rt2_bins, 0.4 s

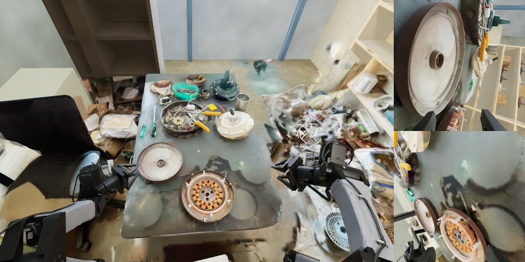R 299 -310 187, 53 46 -72, -55 -46 -70, 51. L 366 243 107, 71 -61 -36, 29 -21 93, 46. Camera -43 16 825, 65 -4 -76, -4 -100 2

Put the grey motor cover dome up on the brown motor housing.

0 128 128 128 128 128 128 113 128 128 128 128 128 128 130
